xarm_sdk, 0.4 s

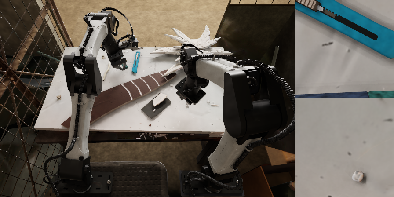R 309 -160 43, 10 2 -99, -71 -69 -8, 27. L 527 130 48, 11 -23 -97, -94 -35 -3, 86. Camera -117 -8 705, 55 1 -84, 0 -100 -1
right.set_servo_cartesian([308.9, -160.5, 43.1, -175.2, -3.1, -46.0])
right.set_gripper_position(247)
left.set_servo_cartesian([527.1, 129.6, 47.8, -178.4, -15.1, -70.1])
left.set_gripper_position(775)

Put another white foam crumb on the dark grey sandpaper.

right.set_servo_cartesian([302.1, -162.7, 42.6, -175.9, -2.3, -45.6])
right.set_gripper_position(249)
left.set_gripper_position(737)
